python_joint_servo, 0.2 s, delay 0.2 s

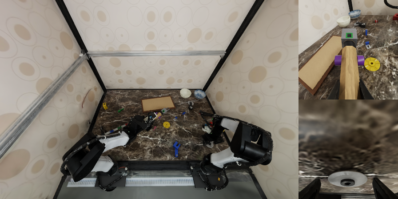R joints -25 92 43 -55 8 -31, 152 -398 16, -27 -2 -96, 10 -100 -1, 82. L joints -40 84 28 33 7 18, 297 31 138, 63 -68 -37, -77 -59 -24, 28. Camera -55 64 799, 63 -1 -77, -1 -100 0
right.servo_j([-0.438, 1.601, 0.758, -0.968, 0.145, -0.532])
right.gripper.move(0.082)
left.servo_j([-0.698, 1.458, 0.493, 0.578, 0.117, 0.313])
left.gripper.move(0.028)

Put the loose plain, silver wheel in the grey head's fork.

right.servo_j([-0.442, 1.603, 0.758, -0.965, 0.145, -0.532])
right.gripper.move(0.070)
left.gripper.move(0.000)
